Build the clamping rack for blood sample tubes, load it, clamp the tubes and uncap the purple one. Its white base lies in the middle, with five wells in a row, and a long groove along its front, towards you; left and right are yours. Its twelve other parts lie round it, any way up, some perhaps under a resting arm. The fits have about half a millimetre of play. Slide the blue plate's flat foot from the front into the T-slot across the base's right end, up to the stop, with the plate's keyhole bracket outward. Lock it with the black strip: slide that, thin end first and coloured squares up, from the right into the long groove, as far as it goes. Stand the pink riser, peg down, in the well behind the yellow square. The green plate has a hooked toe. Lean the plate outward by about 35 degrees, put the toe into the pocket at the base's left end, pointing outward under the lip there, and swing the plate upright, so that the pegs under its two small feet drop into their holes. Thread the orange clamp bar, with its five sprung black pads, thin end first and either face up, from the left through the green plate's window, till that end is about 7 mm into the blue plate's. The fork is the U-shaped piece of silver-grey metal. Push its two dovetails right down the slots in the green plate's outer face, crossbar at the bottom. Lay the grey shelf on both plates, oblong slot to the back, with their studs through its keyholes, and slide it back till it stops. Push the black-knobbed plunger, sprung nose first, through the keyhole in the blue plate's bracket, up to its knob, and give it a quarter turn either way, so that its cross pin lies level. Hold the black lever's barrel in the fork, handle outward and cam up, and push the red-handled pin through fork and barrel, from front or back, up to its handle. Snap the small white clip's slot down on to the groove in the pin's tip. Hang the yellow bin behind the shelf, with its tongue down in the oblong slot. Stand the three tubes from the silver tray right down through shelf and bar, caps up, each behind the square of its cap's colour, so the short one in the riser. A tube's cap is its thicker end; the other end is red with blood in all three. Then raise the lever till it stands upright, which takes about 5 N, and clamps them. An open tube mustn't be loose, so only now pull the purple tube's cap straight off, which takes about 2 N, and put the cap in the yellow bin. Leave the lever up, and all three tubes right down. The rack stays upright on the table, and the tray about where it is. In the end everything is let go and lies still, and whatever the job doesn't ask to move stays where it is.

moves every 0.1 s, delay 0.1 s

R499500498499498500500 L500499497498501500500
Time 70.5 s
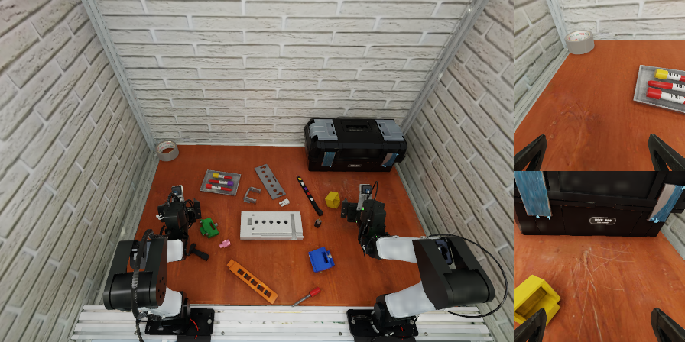C552 R597704378520542588598484485094 L429704375478539589598509520094

R497500496499495499500 L500498494496502500500
R494501491498490499500 L501495488491504499500
R492500487497485498500 L501490483488506499500
R488499482496479497481 L501487477483509498500
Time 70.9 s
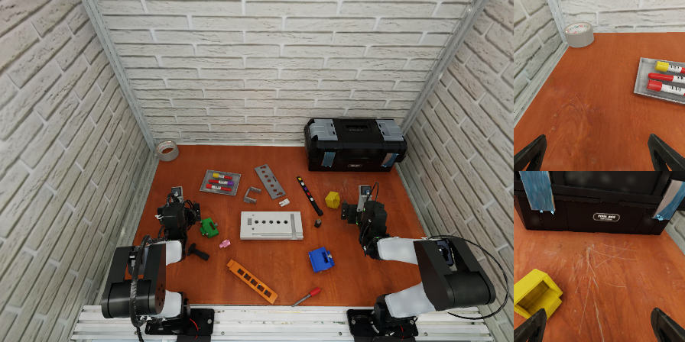C552 R597705376516544588598484490094 L428705372479545587598509519094

R484499480495475496481 L503490473478511498500
R480502477494471495489 L505496466473513497500
R478506475492469495500 L508502461470514497500
R477509474491468495500 L510505457468515496500
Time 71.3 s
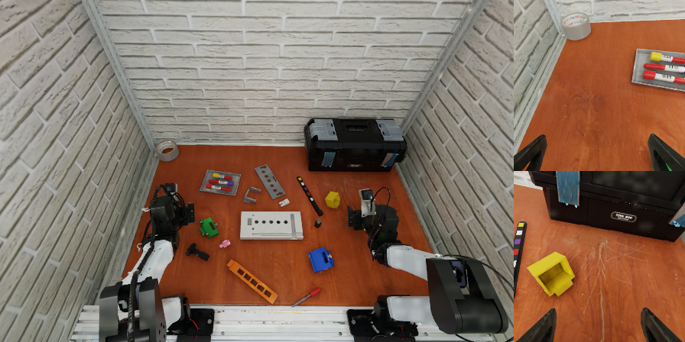C552 R595703371500547589598481510075 L427698366486558580599510511094

R476510472491468496500 L511504455468515496500
R475510471491467496500 L511500455469515496500
R474509470491467497500 L510497454470515495500
R474506471492466497500 L510497456473514495500
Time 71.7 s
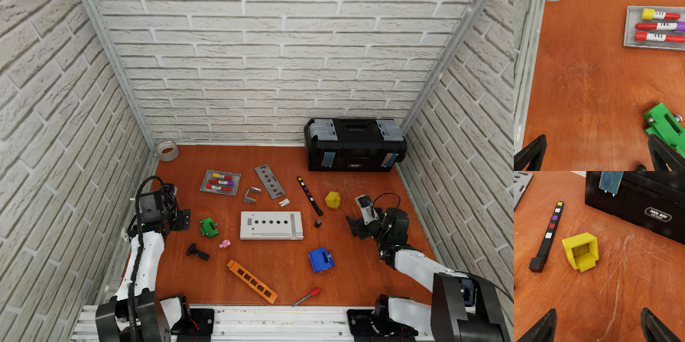C552 R591706364479554581590479538075 L427697356495578562600508497094

R475502472493466497500 L510499459474513495500
R476499473494467497500 L511502465479511495500
R476499471494467498500 L509500472483509496500
R476500469494467498500 L507499481490506497500
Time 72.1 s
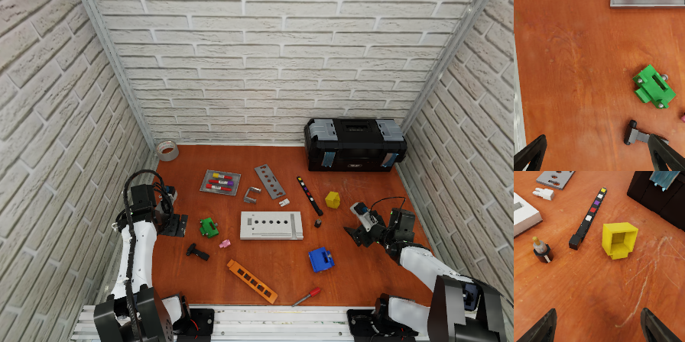C552 R586708357460562568575480563075 L428696347503590543599503487094

R477501468493467499500 L506497489494505497500
R477503466492467499500 L505496494498503498500
R477504465491468500500 L504495498499502498500
R478502464491468500500 L503494500
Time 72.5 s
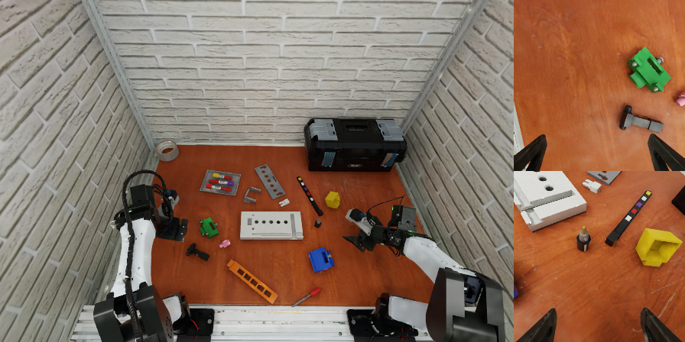C552 R582708350445568550553482583075 L429696343505593536599501483094

R478501463491469500500 L503494500
R479500463491469501500 L503494500
R478500462491469501500 L503494501
R482498469493477502500 L502494501
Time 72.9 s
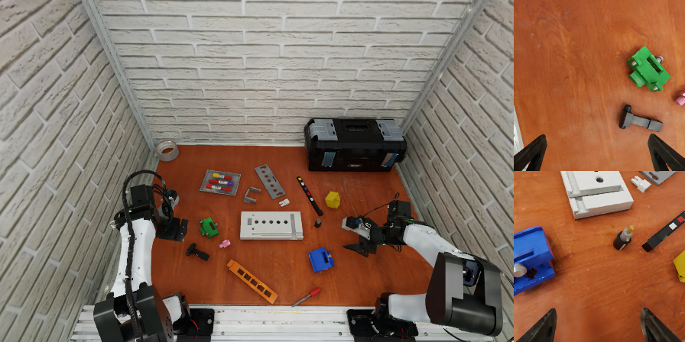C552 R578710343438573528527486595075 L429696343505593536599501483094

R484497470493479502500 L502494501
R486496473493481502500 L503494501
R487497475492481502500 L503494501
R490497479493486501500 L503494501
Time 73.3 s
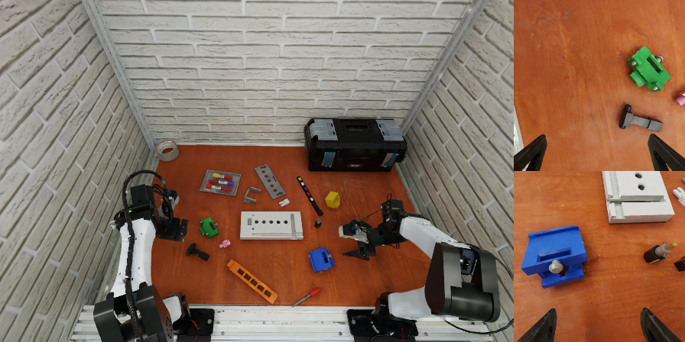C552 R574710337434574512507490599075 L429696343505593536599501483094

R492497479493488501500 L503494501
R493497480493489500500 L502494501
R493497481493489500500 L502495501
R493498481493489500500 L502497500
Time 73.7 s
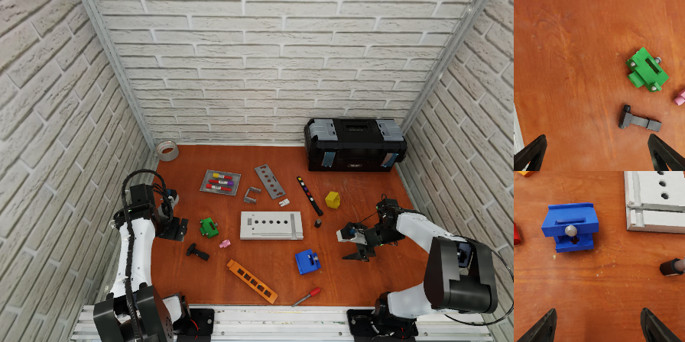C552 R572711334433575503495492600075 L429695343506593537599500483094

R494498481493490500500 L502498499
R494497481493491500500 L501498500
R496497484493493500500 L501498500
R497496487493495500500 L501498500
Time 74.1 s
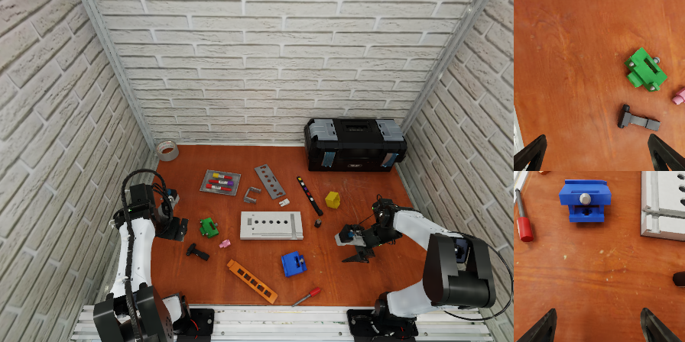C552 R571711332434575496487494599075 L430695343506593536598500483094

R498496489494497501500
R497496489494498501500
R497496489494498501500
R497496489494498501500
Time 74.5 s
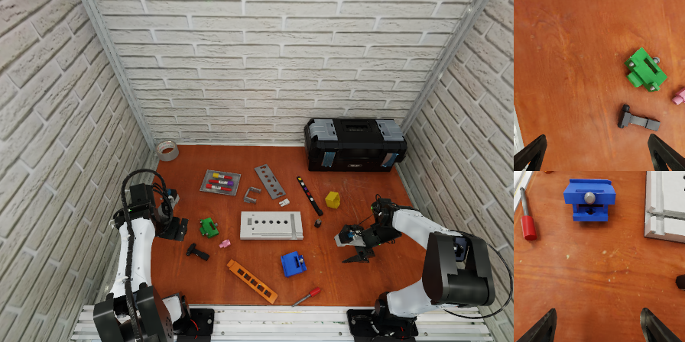C552 R571711331435576494485494599075 L430695343506593536598500483094

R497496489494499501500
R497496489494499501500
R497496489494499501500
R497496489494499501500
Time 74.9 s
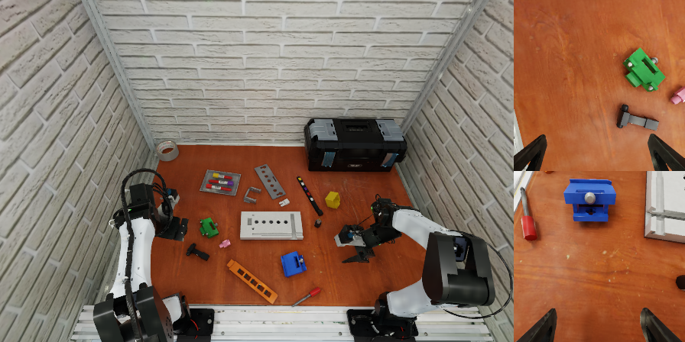C552 R571711331435576494484494599075 L430695343507593536598499482094

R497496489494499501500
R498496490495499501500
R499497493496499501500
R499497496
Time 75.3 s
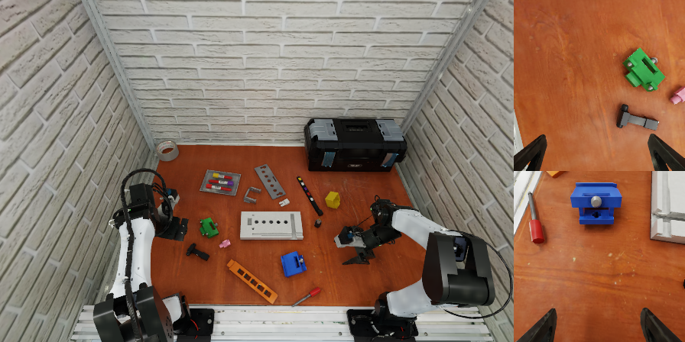C552 R570711329435575491484498599075 L430695343507593536598499482094

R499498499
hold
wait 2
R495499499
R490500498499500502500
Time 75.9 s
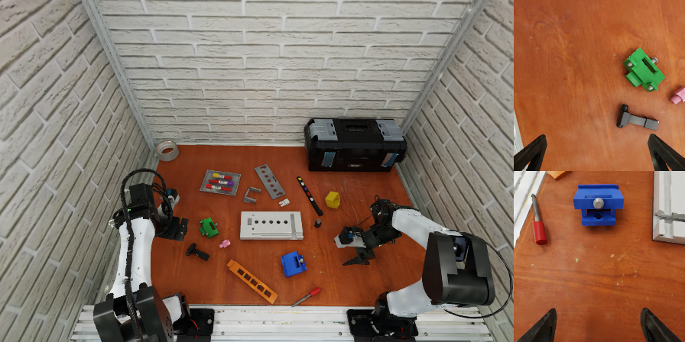C552 R570710329435575490483499599075 L430695343507593536598499482094

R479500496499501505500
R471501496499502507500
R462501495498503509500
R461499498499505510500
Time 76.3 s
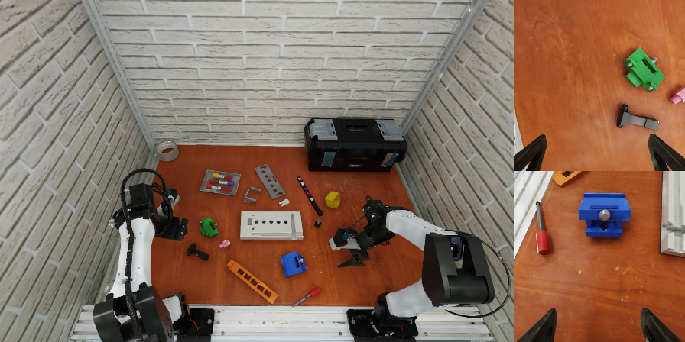C552 R564712327434573486479500598075 L430695343507593536598499482094

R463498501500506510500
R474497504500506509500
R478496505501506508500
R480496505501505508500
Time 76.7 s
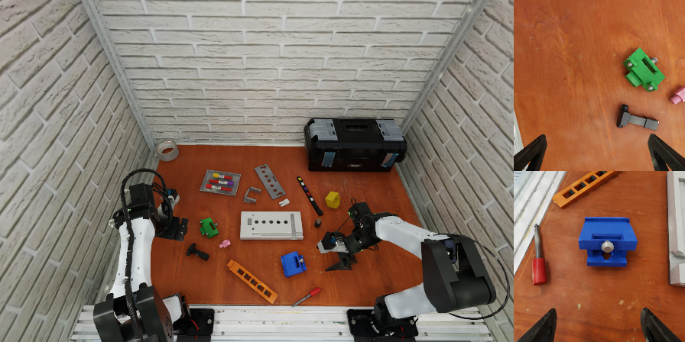C552 R555712325430570485480501598075 L430695343507593536598499482094

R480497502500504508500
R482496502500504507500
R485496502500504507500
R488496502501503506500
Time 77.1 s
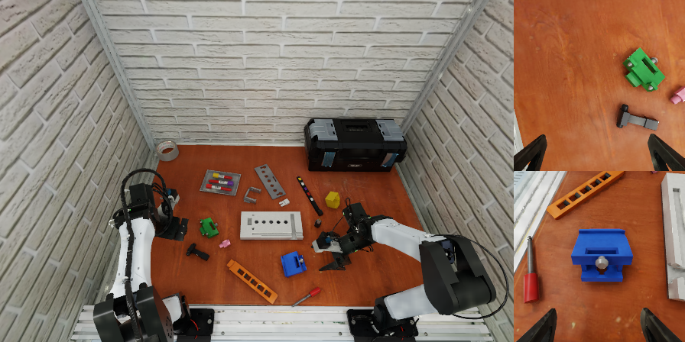C552 R550713325427567486482501598075 L430695343507593536598499482094

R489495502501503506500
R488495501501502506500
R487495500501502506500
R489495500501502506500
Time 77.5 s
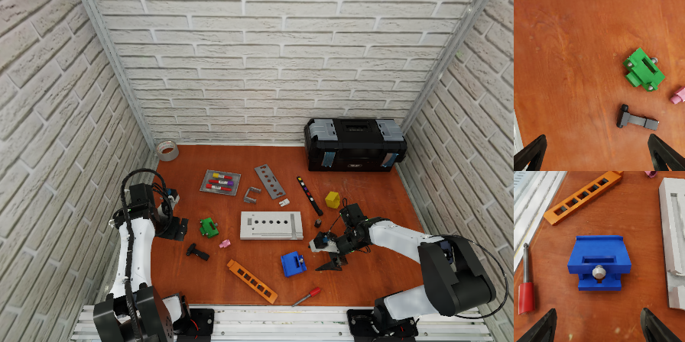C552 R547713325426566487483501599075 L430695343507593536598499482094

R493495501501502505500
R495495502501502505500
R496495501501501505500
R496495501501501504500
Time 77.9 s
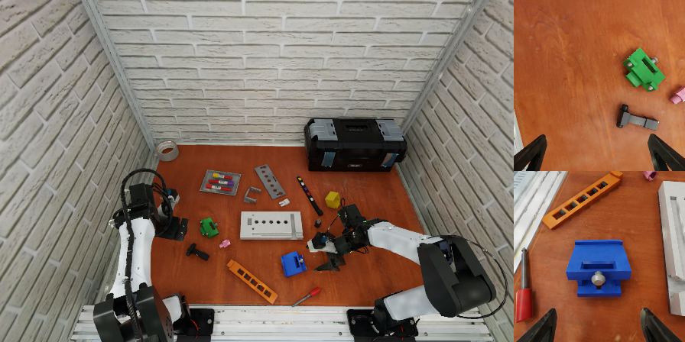C552 R546713325425565487484501599075 L430695343507593536598499482094

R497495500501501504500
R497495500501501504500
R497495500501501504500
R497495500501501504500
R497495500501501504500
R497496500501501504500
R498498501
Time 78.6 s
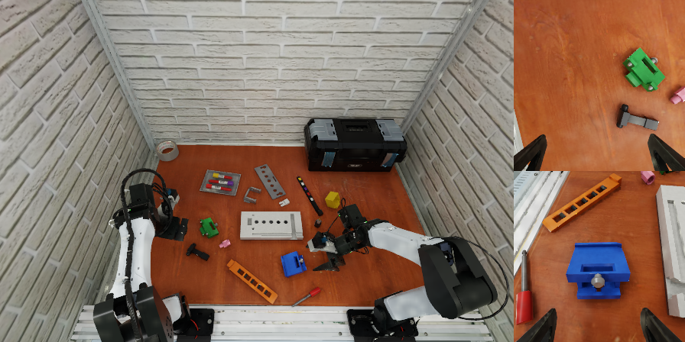C552 R545712325424564488484500599075 L430695343507593536598499482094

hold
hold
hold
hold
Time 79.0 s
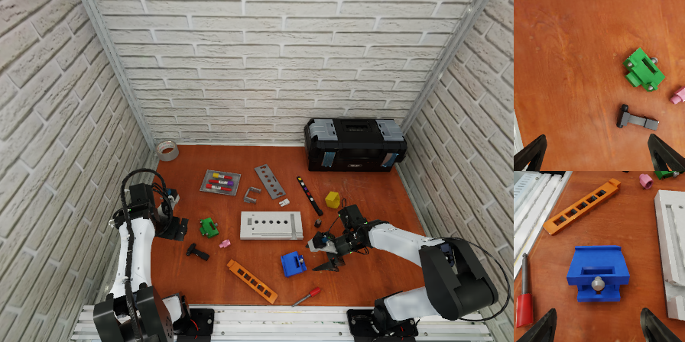C552 R545712325423562488484499599075 L430695343507593536598499482094

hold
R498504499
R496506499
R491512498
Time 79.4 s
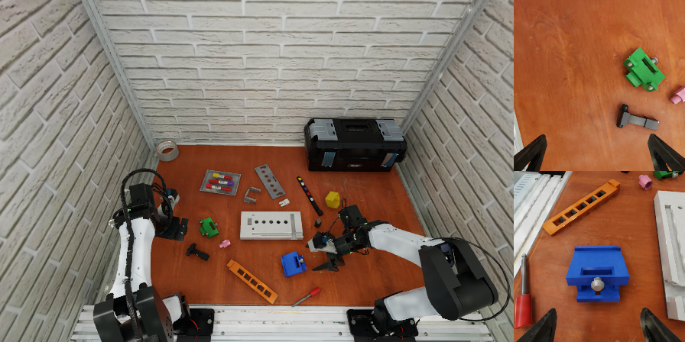C552 R545712325422562489485499599075 L430695343507593536598499482094

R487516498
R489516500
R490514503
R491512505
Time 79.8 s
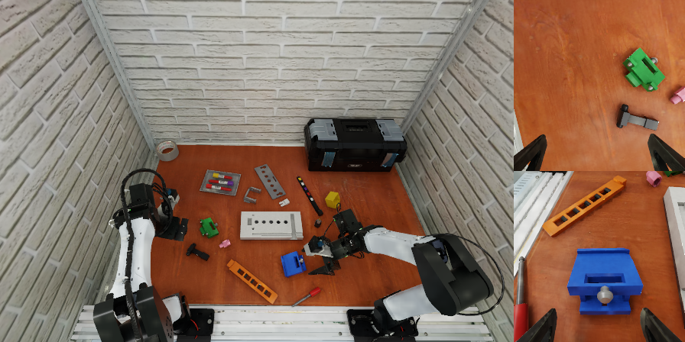C552 R542716323422561487484501599075 L430695343507593536598499482094

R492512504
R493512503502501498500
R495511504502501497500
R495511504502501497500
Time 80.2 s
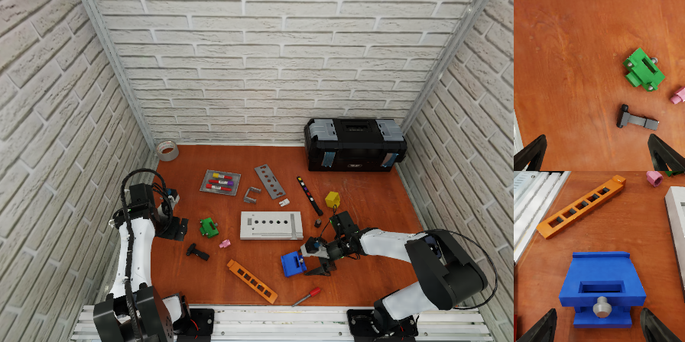C552 R539718323421560487484500599075 L430695343507593536598499482094

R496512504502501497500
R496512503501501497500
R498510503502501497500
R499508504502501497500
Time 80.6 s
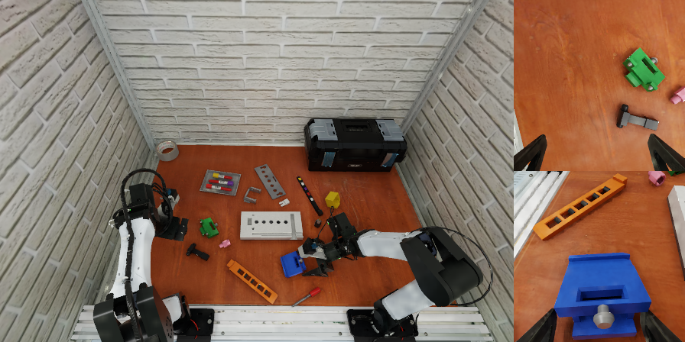C552 R537720323421560487484500599075 L430695343507593536598499482094

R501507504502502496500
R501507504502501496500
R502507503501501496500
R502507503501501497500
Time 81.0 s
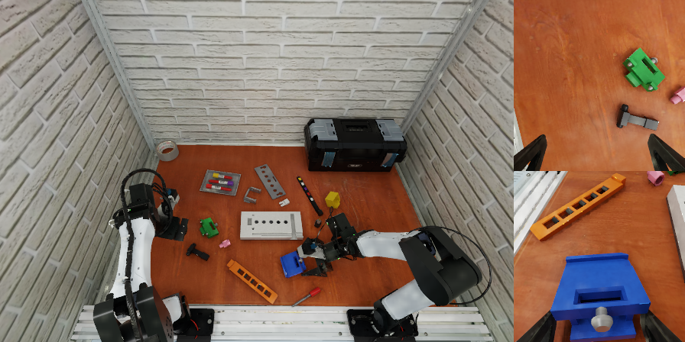C552 R537720323421560487484500599075 L430695343507593536598499482094

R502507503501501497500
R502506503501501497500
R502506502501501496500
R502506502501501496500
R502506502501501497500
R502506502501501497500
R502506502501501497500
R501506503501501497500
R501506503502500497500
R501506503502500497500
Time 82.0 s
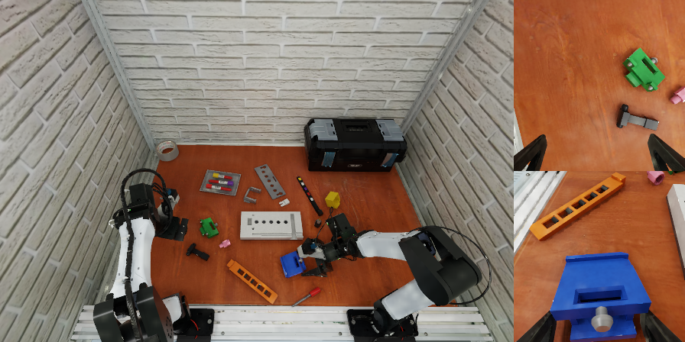C552 R537720323421560488485500599075 L430695343507593536598499482094

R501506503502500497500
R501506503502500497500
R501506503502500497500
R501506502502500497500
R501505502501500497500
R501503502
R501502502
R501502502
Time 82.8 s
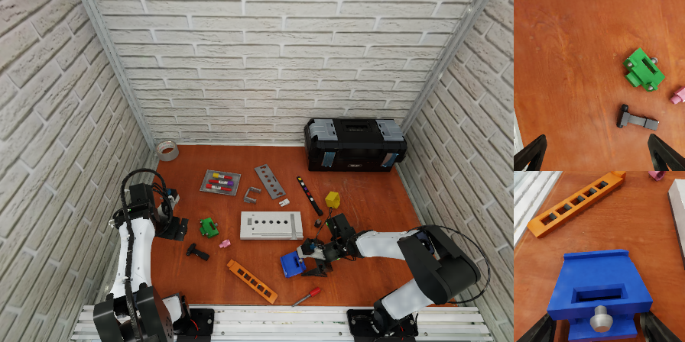C552 R537721323422561488485500599075 L430695343507593536598499482094

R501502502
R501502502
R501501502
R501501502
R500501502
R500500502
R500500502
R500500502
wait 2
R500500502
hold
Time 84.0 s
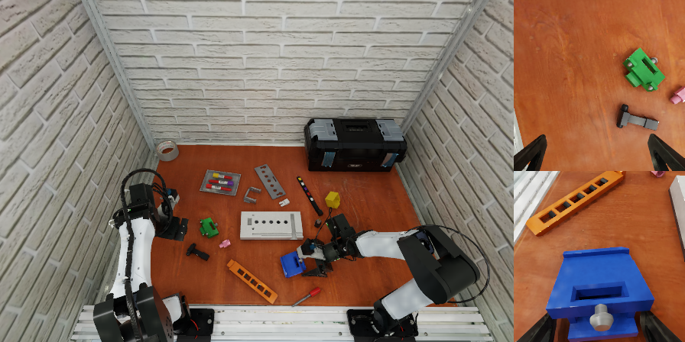C552 R537722323423562488485500599075 L430695343507593536598499482094

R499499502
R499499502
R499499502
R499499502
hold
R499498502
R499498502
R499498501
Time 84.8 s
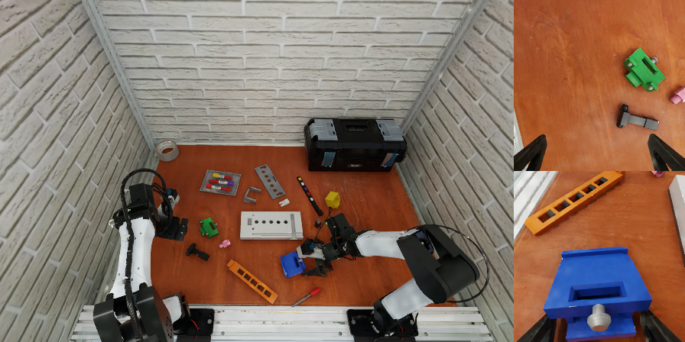C552 R537722324423562488485500599075 L430695343507593536598499482094

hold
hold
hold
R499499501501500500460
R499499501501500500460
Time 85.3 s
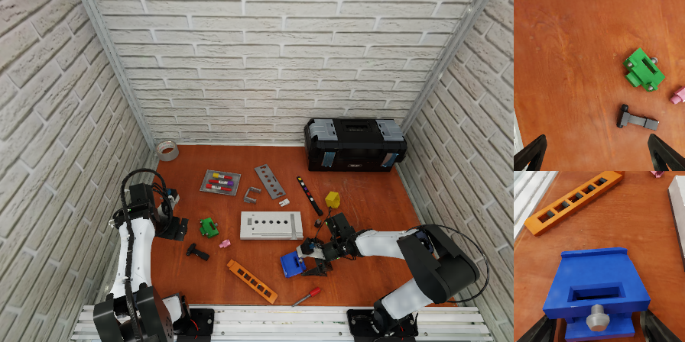C552 R537721324423563488485500599066 L430695343507593536598499482094

R499499501501500500460
R499499501501500500460
R500499501501500500460
R500499501500500500460
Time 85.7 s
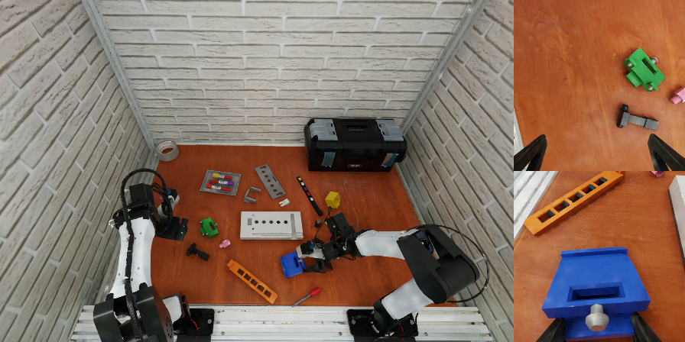C552 R537721324423563488485500599053 L430695343507593536598499482094

R500496501
R500493501
R500486500
R500480500
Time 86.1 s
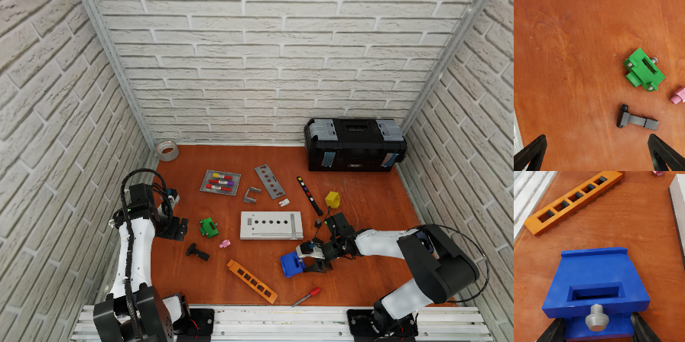C552 R537721324424564488485501599053 L430695343507593536598499482094

R499472501
R499469501502500501490
R500471500501501496490
R501474499500501492490
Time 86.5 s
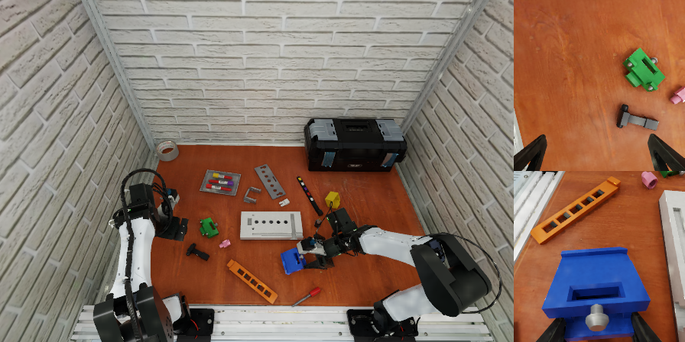C552 R537714325424564489485499599053 L430695343507593536598499482094

R502478500499503486490
R504482501499505481490
R506487502499506476490
R509491503499507474490
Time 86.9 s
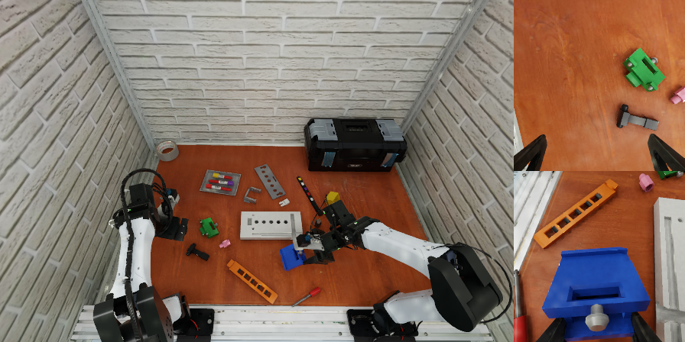C552 R536707326433574491484497599053 L430695343507593536598499482094

R511495504499508472490
R513499504499509471490
R513503504499509470490
R514504505499509470490
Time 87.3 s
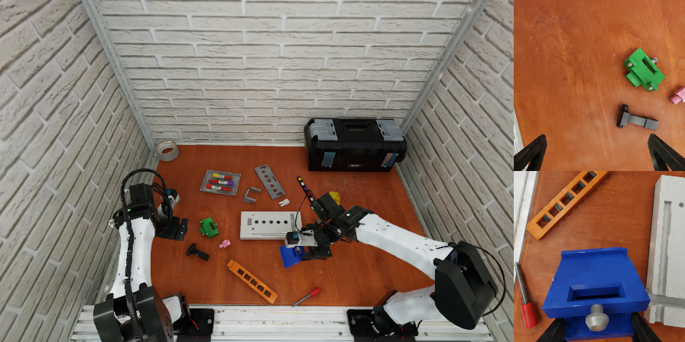C552 R535703327453588495486499599053 L430695343507593536598499482094

R514504506500509470490
R515504506501509470490
R516505505502509470490
R516506505502509470490
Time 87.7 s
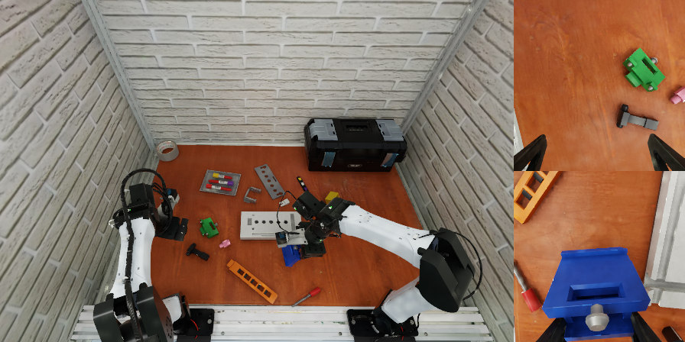C552 R536704329479598497490501600053 L430695343507593536598499482094

R516508508503509472490
R516510509503508474490
R515507507502507481490
R513505506502506486490
